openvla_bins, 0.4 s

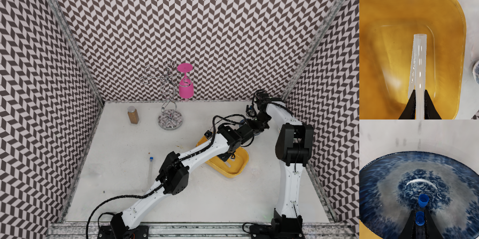R 385 73 1012, -9 60 80, 98 -8 17, 14. L 211 156 905, 7 32 94, 68 -71 19, 13. Camera 878, -1 -63 -78

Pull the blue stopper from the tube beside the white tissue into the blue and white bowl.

129 130 135 133 129 126 0 123 151 147 116 120 127 0
